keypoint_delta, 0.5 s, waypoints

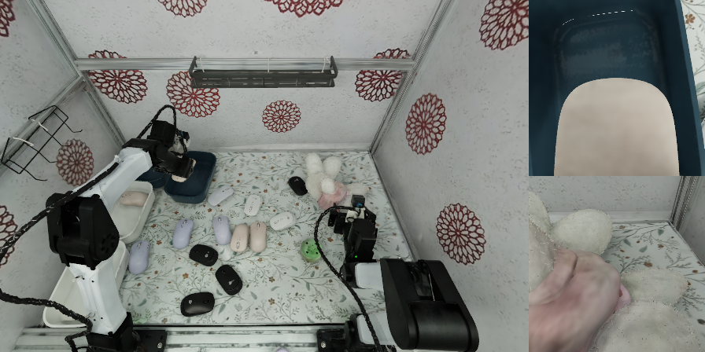R 281 673 422, 18 24 95, 98 -7 -17, 91. L -293 641 568, 7 87 49, 96 7 -25, 54. Camera 796, 0 77 64, 100 0 0

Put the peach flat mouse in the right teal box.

R500500500 L475525566474500511495502488
